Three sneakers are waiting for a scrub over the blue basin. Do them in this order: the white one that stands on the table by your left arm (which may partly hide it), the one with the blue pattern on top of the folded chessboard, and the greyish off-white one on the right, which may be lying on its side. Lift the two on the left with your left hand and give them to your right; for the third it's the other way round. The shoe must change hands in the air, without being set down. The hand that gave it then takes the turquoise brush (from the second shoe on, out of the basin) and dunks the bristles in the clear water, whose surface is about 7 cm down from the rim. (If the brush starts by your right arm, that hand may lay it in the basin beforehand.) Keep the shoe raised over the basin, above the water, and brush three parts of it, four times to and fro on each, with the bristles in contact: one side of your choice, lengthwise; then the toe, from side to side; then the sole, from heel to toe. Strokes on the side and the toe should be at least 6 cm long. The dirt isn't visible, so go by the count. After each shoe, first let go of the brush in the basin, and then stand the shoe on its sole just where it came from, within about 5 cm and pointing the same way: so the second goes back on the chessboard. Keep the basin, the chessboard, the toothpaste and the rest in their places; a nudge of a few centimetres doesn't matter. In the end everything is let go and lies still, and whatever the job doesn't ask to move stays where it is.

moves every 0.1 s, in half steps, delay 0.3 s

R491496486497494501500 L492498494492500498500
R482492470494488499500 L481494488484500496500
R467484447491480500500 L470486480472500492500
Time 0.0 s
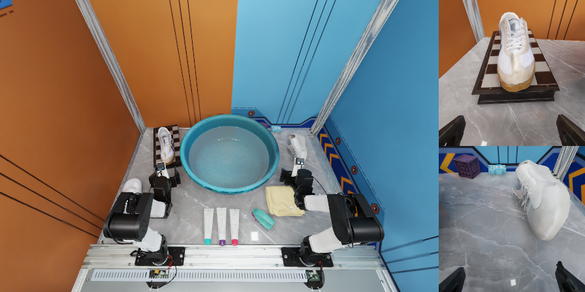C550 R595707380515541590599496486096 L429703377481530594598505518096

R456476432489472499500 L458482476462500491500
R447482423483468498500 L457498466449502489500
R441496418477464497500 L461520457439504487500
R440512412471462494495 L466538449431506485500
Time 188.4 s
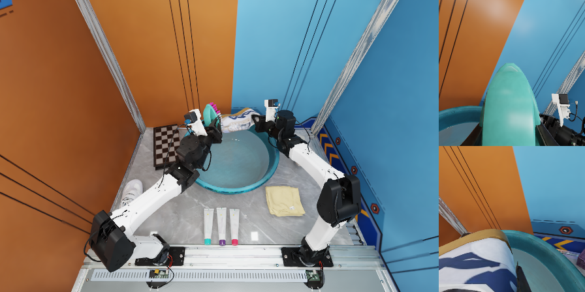C550 R540645417452515586586530542012 L496614382533481592583459462044

hold
R501504498
R501506498
R498506499
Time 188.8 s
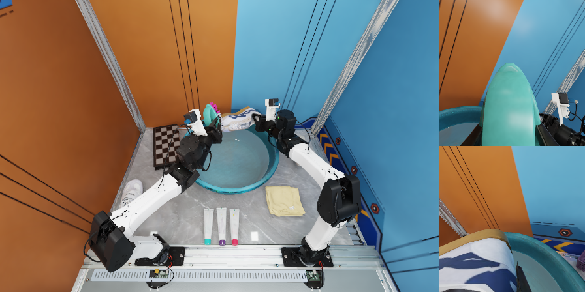C550 R540644417452514587586530543012 L496614382533481592583459462044

hold
hold
hold
L505500516500502500490
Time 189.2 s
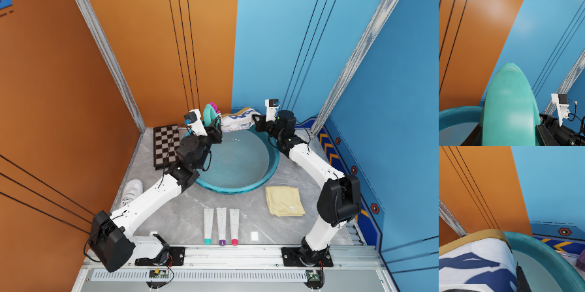C550 R540645417452514587586530542012 L496614382533481592583459462044

L510500532500504500490
L509528522503504499490
L504556509
L495564497504500497490
L494580490
R496496498 L493590487
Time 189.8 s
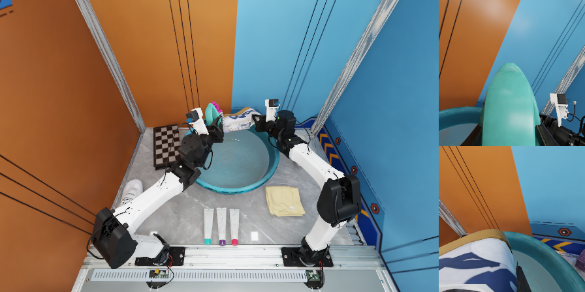C550 R540645417452514587586528543012 L498615383535479591581458459044

R496494498497498505490 L494584490
R495494497 L492582489493498505490
R493494496 L493580483491500509490
R495494497 L493574483489500508490
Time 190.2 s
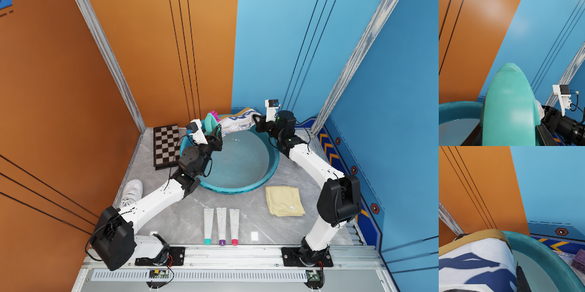C550 R541646417454515587587527541012 L497628381536478591581458458044

R496494498 L505536507488500510490
R498494499 L517496533488500510490
R498494499 L520466544488500510490
R498494499 L521452547489502508490
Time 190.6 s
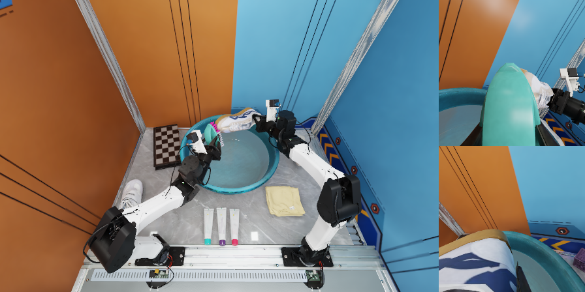C550 R541646417453515587586529541012 L496636378537482591581459459044

R488500494504494493490 L514442534492502507490
R480506492503492490490 L508440529492502507490
R480508492503492490490 L503436524498500504490
R482508491502492492490 L499434524503498499490
